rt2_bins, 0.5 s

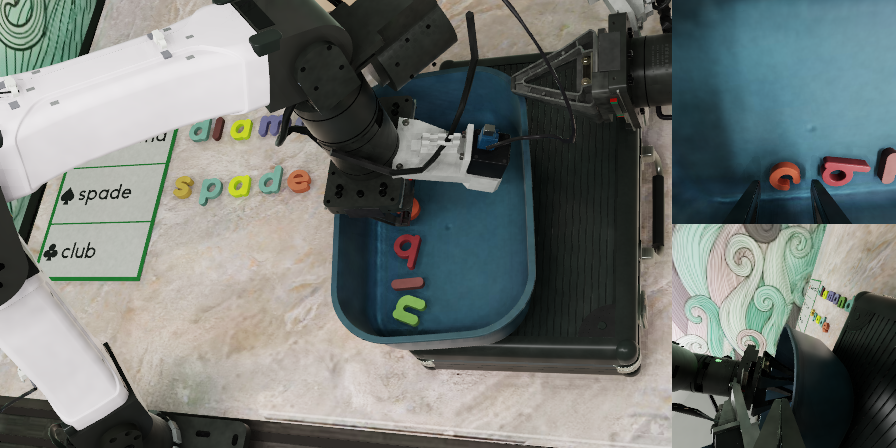R 320 -48 132, -1 100 -4, 24 -3 -97, 0. L 234 65 90, 0 -1 -100, -100 -2 0, 35. Camera -121 -205 779, 40 40 -83, 17 -92 -36

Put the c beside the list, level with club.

0 128 128 128 128 128 128 255 128 130 121 133 132 130 165
